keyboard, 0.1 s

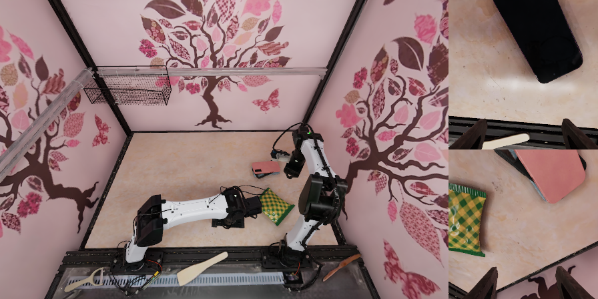R 322 734 474, 4 100 7, 51 -8 85, 60. L 11 782 255, -10 98 14, 99 11 0, 79. Camera 877, 0 77 64, 100 0 0

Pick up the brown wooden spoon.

R> d9 r1 s29 i2 e9 j1 x1 L> a11 r1 s22 k1 e9 x9
